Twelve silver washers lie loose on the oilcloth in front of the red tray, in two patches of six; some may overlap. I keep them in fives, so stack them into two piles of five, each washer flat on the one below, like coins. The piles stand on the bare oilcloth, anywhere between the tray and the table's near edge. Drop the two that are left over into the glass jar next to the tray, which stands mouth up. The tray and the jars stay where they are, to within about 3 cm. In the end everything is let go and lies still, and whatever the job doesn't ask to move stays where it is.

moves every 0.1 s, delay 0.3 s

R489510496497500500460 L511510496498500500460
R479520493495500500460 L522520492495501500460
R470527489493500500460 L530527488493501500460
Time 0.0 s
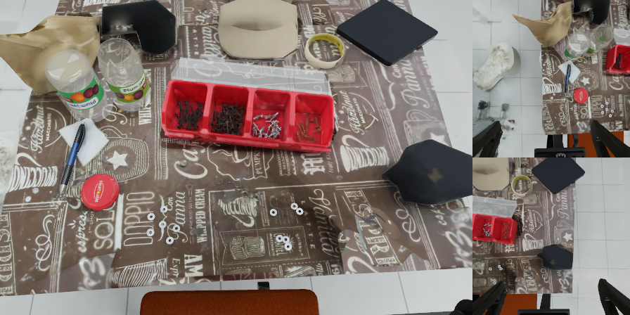C565 R585566309498587550600498508093 L408567299498590544600500504093

R470525488494502499470 L530525487494499500469
R472522488495504499480 L528524488495497501479
R474522489496506499495 L527525488495496501494
R474524489495506499500 L527526488495496500500
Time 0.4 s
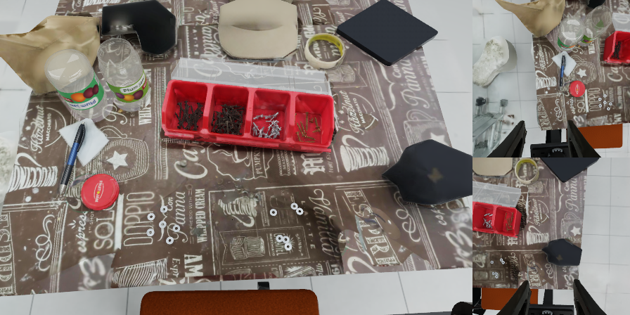C565 R578574307496590543599499512037 L415574297500593537600500499037

R474525489495506499500 L526526489495495500500
R474524490495506500500 L526526489495495500500
R474525490495507500500 L527526489495496500500
R474526491495507500500 L527527489495496500500
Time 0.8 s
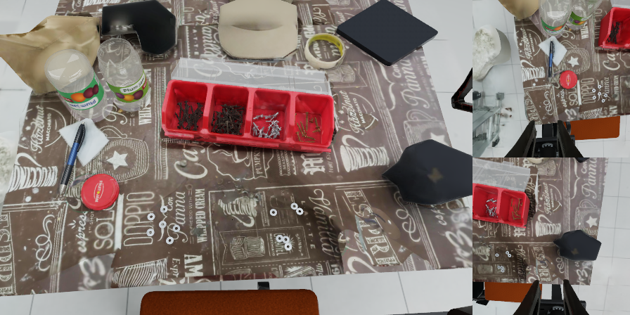C565 R567583303497594535599498513025 L426583293500596529600500497024

R473528491494506499500 L527527489495496501500
R473529492493506499500 L527528489495495501500
R473530492493506499500 L527529489494495501500
R473530491493505499500 L526531490493495501500
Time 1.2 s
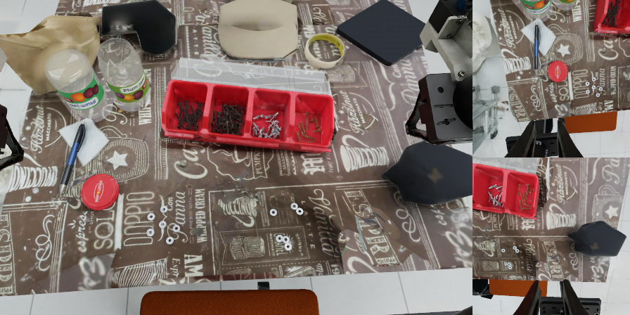C565 R557592300498596529599499513025 L436592289500598522600501496024

R473530490493505499500 L526532490493495501500
R473530491493505499500 L527533490493496501500
R473531491493505499500 L527532489493496501500
R472532490492505499500 L528533489492497500500
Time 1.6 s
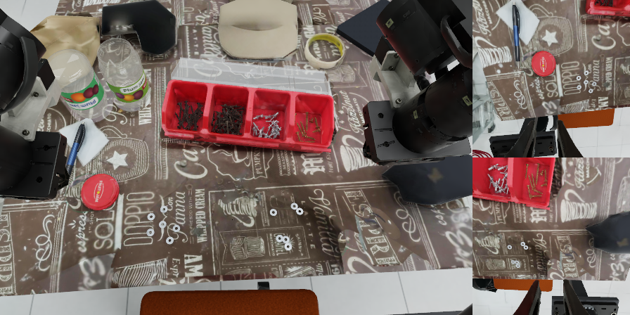C565 R547602296499598521599499512025 L446601285500599515600501495024

R471532488492504499500 L528533488492497500500
R471532488491504500500 L528533487492497500500
R472533487491504500500 L528534486492497500500
R473534487491504500500 L528535487491497500500
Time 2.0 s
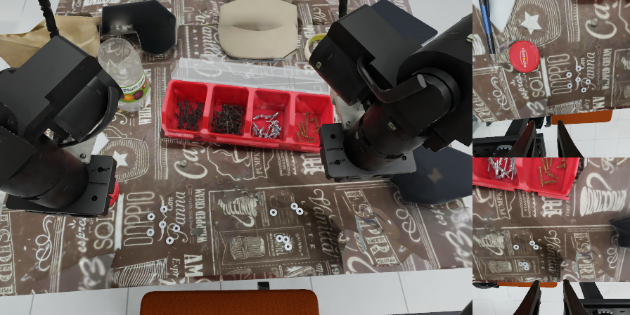C565 R538612294501599514599497511025 L455612282498600508600502495024

R475532487491503500500 L525533487491497500500
R482523490493503500500 L518525489493497500500
R487520492495503500500 L512521490496498500500
R490518492497503500500 L509519491497498500500
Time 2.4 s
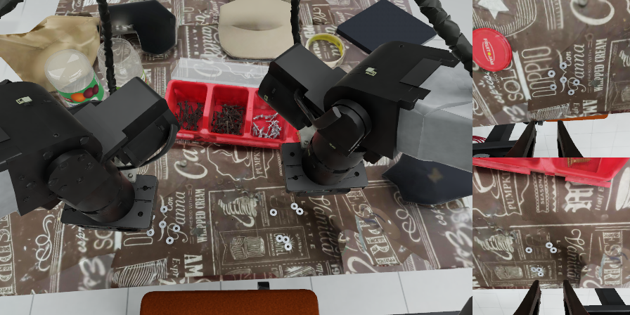C565 R528622291501600506599498511025 L464622279498600501600502495024

R492519491497502499500 L507521491497498501500
R494518491497501498500 L505520491497498501500
R495515493498501498500 L504517492497498501500
R497513494 L503513493498499501500
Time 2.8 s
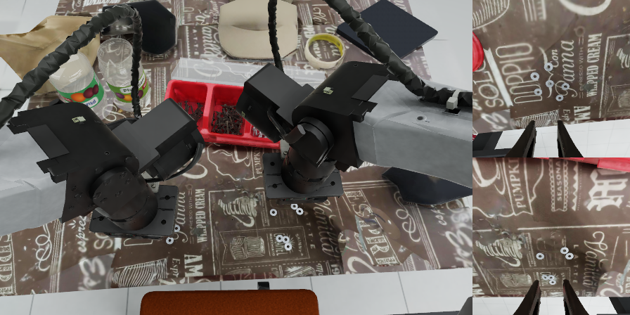C565 R523629290500600503600500509025 L470628278500600498600500495024

R498512494498502498500 L502512493498499502500
R499511493498502498500 L501512492497499502500
R500511493497501498500 L500513491497499503500
R500511492497501498500 L499513491497499503500
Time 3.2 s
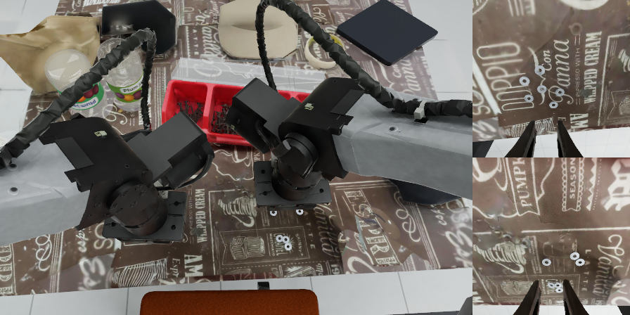C565 R521633290500600503600500509025 L472633277501600498600499496024

R501509493497501497500 L497510491497499503500
R502506493497501497500 L496507492497499503500
R503504493497501497500 L495505493497499503500
R504503494497501497500 L494505493497499503500
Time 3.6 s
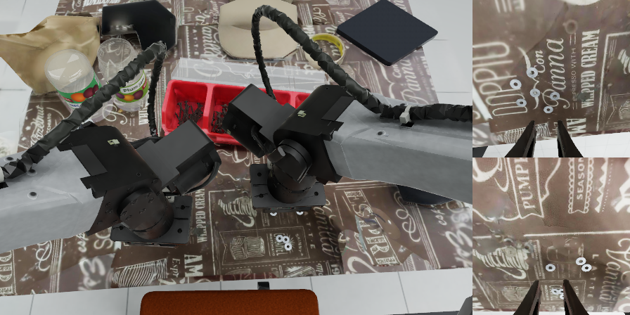C565 R519635289499600503600501509025 L474635277501600498600499496024

R504503494497501497500 L494505492497500503500
R504503494497501497500 L494505492496500504500
R504503494497501497500 L494504492496500504500
R504503494497500497500 L494504492496500504500
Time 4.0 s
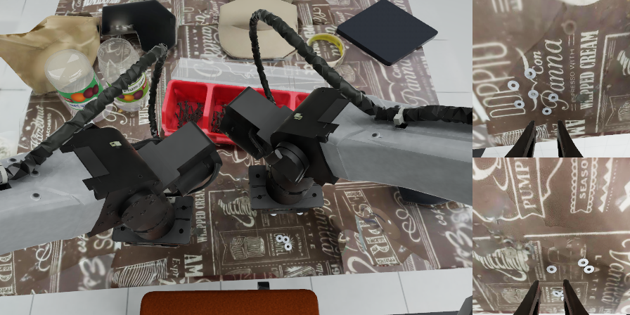C565 R519636289499600503600500509025 L474635277502600499600498496024

R504503494497500498500 L494503492497500503500
R504502494498500498500 L494503492497500503500
R504501494 L494503492497500503500
R504501494498500498500 L494503492497500503500
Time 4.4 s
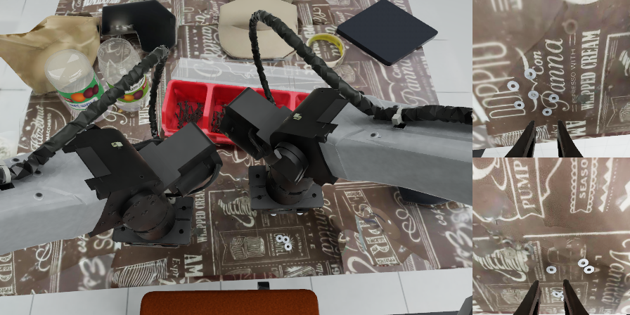C565 R519636289500600503600500509025 L474636277501600499600499496024

R503501495 L494503492497500503500
R503501495 L494503492497500503500
R503501495 L494503493497500503500
R503501495 L495502494497499503500
R503501495 L496501496498499502500
R503501495 L497501497
R504501495 L498501497
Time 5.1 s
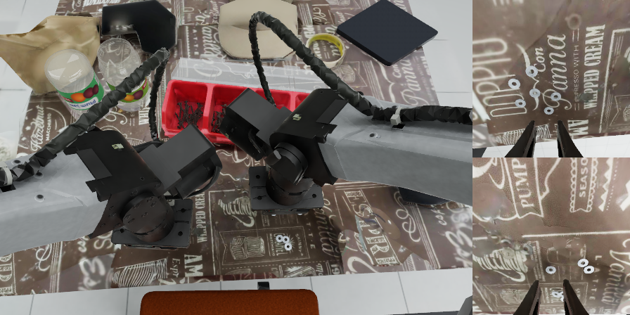C565 R519636289500600503600500509025 L473636276500600498600500496024

R504501496 L498501497
R503500497 L498501497
R502500498 L498501497
R502500498 L498501497
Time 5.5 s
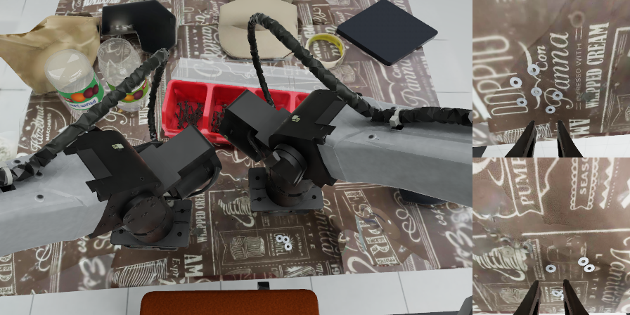C565 R519636288500600502600499509025 L473636276500600497600500497024

R502500498 L498501498
R502500498 L498501498
R502500499
R502500499
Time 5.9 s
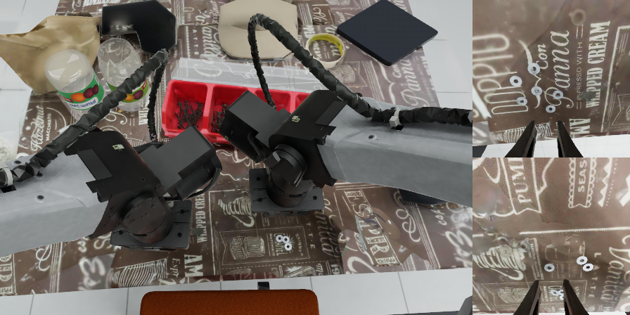C565 R520637288501600502600499509025 L473636276499600497600501497024

hold
R501500499
R501500498
R501500499
R503499497 L502498501500500499500
R504498495 L504495502502500498500
R502502497 L505500503
R499503500501500501500 L505503503
R497504502 L505506504
R495506503 L505508505
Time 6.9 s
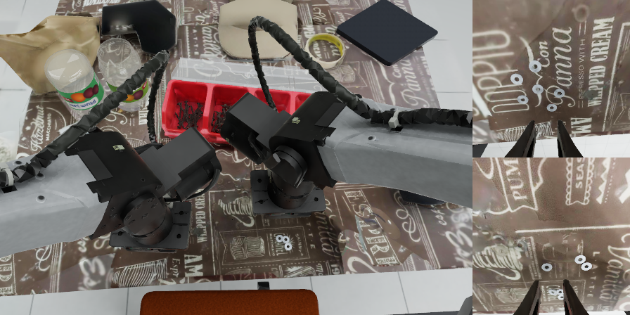C565 R521637287502600501600498509025 L473636275499600496600501497024

R494506505502500502500 L506509505
R493507506502500502500 L506508505
R494507506 L506507505
R495505505 L505504505
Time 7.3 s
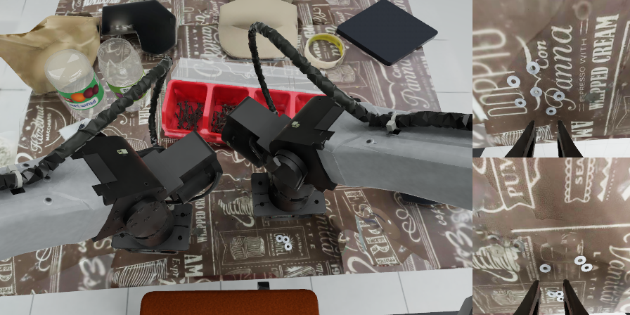C565 R521638287502600501600498509025 L473638275499600496600501497024

R496503504 L505502505
R497502503 L505500505
R497501502 L504499504
R498501502 L504500504
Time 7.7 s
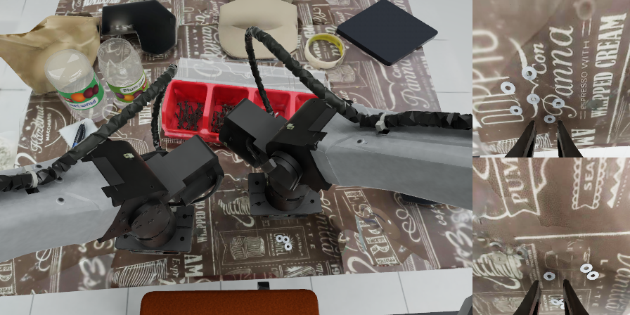C565 R520640288501600501600498509025 L473641275499600496600501497024

R498501502 L504499504
R498501502 L504499504
R498501502 L504499504
R498501502 L503499504
R498501502 L504499504
R498501502 L503499504
R499501501 L503499503
L503499503
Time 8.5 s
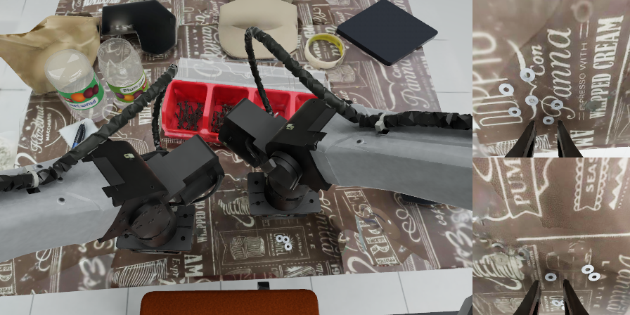C565 R519640288501600502600499509025 L473641275500600496600500497024

L503499503
L503499503
L503499503
L502499503
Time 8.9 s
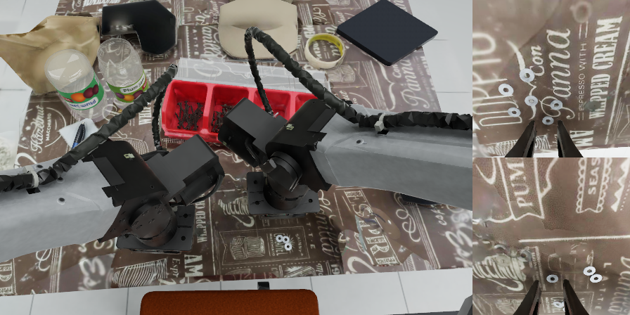C565 R519640288500600502600500509025 L474641275500600497600500497024

L502499503
L501499502
L501499502
hold
hold
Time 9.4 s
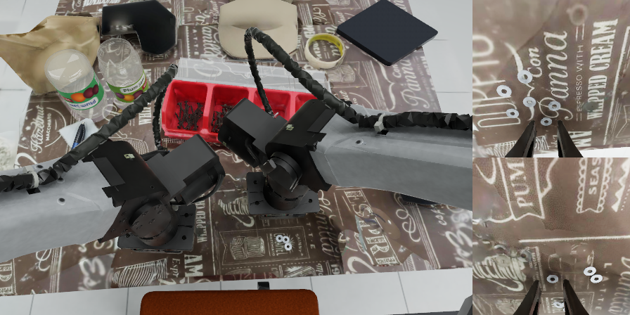C565 R519640288500600502600500509025 L474641276500600497600500497024

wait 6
R502503500499500499500 L499502501499500501500
R503506499498500498500 L498506500
R504509499498500497500 L497508499498500503500
R504509498498500497500 L497508499498500503500
R503506499 L497506499
R503506499 L497506499
R502505499 L497505500
R502504500 L497504500
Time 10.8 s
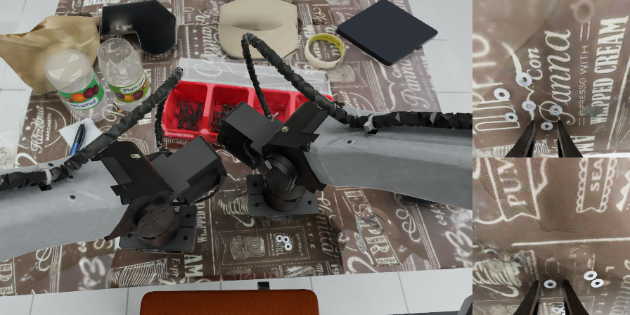C565 R519642288502600501600498509025 L474642276499600496600501497024

R502503500499500499483 L498503500499500501483
R502503500499500499483 L498502500500500500483
R503502500499500499492 L496502499500500501492
R503502499 L496502499
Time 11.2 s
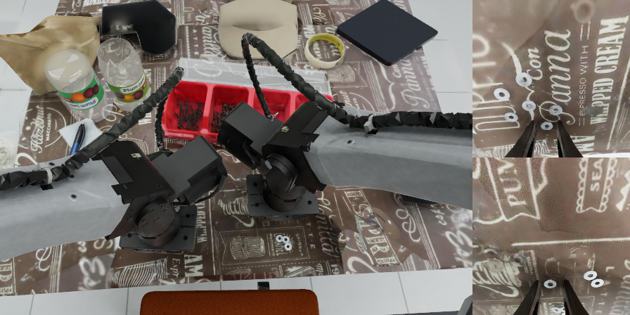C565 R519642288502600501600498509025 L474642276498600496600501497024

R503501500 L496501499
R503500500 L496500500
R501487501501500500500 L498487500501500500505
R500473501502500502500 L499474501502500498500
R507474503502494502500 L496474509501498499500
R512475506502487502500 L493478518501495499500
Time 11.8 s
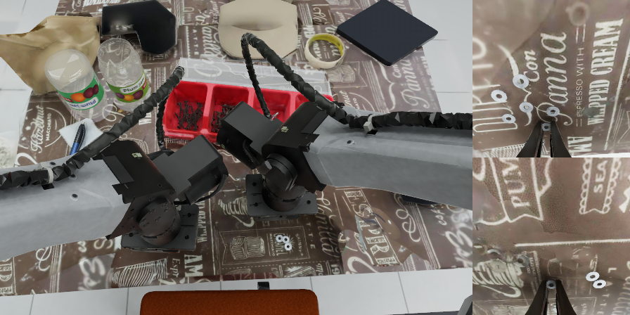C565 R519642288501600501600498509011 L474642276499600496600501497010

R517481508502481502500 L489488522500493500500
R523488507500478500500 L483495523499492501500
R527493502499476499500 L485497522498493502500
R525494499499477499500 L489497521499494501500
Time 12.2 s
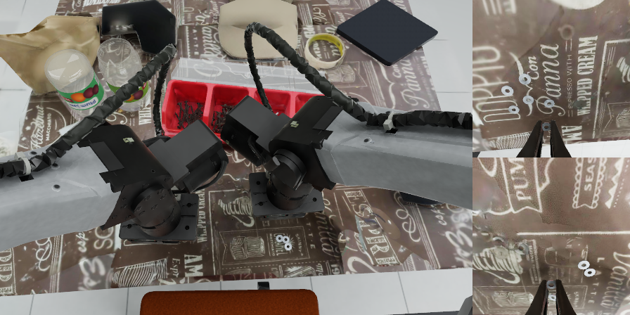C565 R520638288501600501599499512011 L475637278501600497600499498010

R520494498499480499500 L492496518499496501500
R511496501500483500500 L494501511499497501500
R504498504501487501500 L495506505
R501499505501490502500 L495510501498499502500
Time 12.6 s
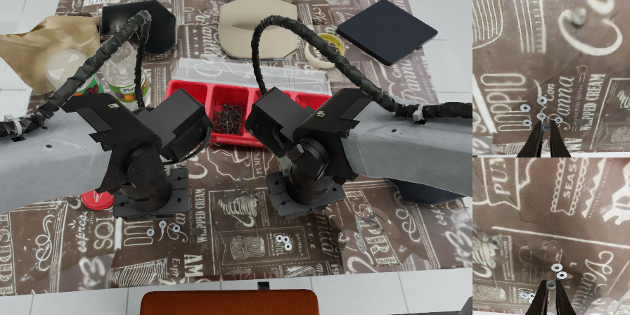C565 R528638289502600500595498532011 L472636287501600498600499509010

R499501506502492502500 L496510501
R498503507502493502500 L496510501499498501500
R497504506501493501500 L496511501499497501500
R497505506501494501500 L495512500499497501500
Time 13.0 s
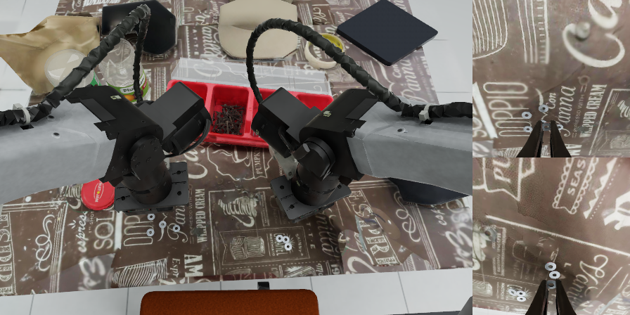C565 R529639289502600500590498543011 L471637288500600497599500511010

R498503505501495501500 L494510499498497502500
R498500505501496501500 L494507498499498501500
R499499504501497501500 L494505499
R500499504 L494504499
